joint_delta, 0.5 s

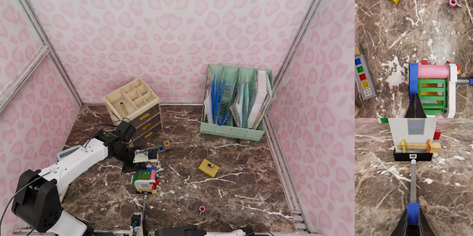R joints 101 141 96 -64 58 113, 69 101 13, 86 -2 -50, -3 -100 0, 16. L joints -25 90 69 -56 26 62, 255 99 142, -3 -48 -88, -100 1 3, 0. Camera -103 -57 912, 63 2 -77, 1 -100 -1

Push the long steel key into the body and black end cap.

R486492485528510470485 L499516477488467504500
